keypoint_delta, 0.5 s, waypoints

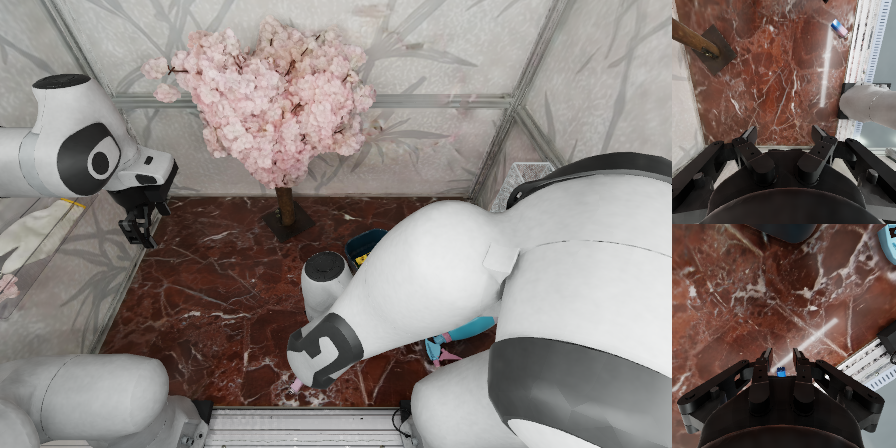R -23 794 302, 0 100 0, 74 0 -67, 33. L -389 544 449, -2 100 1, 2 1 -100, 85. Camera 872, -1 76 65, 100 1 0

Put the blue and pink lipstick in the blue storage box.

R432522424496501495503501503
